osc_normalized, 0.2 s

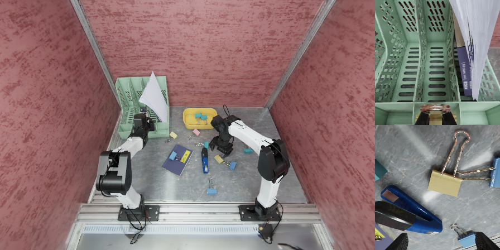R 287 -116 100, -15 8 -99, -61 -79 3, 73. L 481 308 154, 88 6 -46, 7 -100 -1, 15. Camera -118 71 886, 61 -1 -79, 0 -100 1

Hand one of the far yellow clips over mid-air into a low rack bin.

[-0.024, -0.037, -0.051, -0.085, -0.041, -0.180, -0.58, -0.001, 0.001, -0.004, 0.000, 0.000, 0.000, 1.00]
